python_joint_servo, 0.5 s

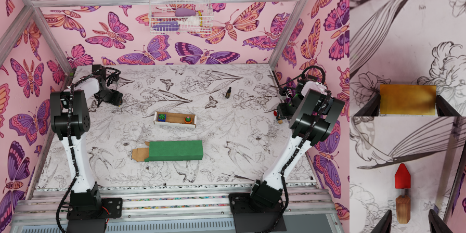R joints -32 123 91 -53 -3 -35, 367 -521 29, 10 0 -99, 6 -100 1, 46. L joints 1 130 97 -36 7 20, 512 293 14, 35 -12 -93, -34 -94 0, 71. Camera -156 9 877, 54 -2 -84, -4 -100 0
right.servo_j([-0.553, 2.139, 1.593, -0.923, -0.058, -0.616])
right.gripper.move(0.046)
left.servo_j([0.019, 2.273, 1.686, -0.628, 0.119, 0.350])
left.gripper.move(0.071)

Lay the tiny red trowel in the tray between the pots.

right.servo_j([-0.541, 2.149, 1.568, -0.908, -0.054, -0.594])
left.servo_j([0.020, 2.278, 1.696, -0.646, 0.114, 0.351])
left.gripper.move(0.064)
